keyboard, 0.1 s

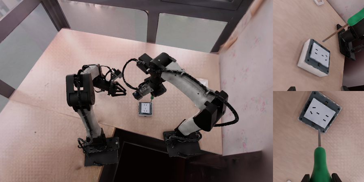R 72 658 346, -2 100 2, -48 -2 88, 25. L -90 738 398, 91 36 -19, 11 -66 -74, 50. Camera 865, -2 88 48, 100 2 0

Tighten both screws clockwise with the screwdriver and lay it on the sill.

R> a1 x25 L> x1
